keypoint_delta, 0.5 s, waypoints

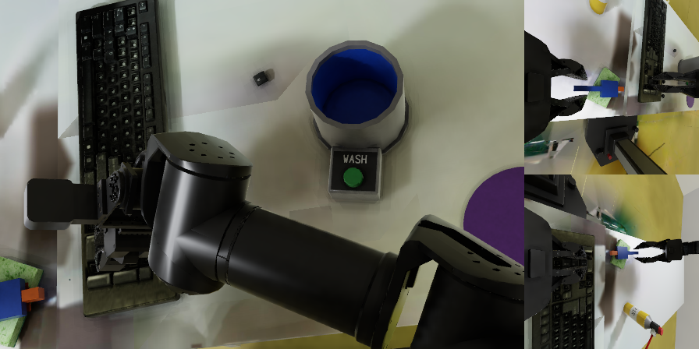R -404 809 168, -64 76 -7, -11 0 99, 15. L -642 836 97, 57 82 11, 19 0 -98, 36. Camera 849, -21 93 30, 98 22 0

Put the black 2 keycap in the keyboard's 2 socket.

R502505500499501505501501496 L500500500499500504501500496
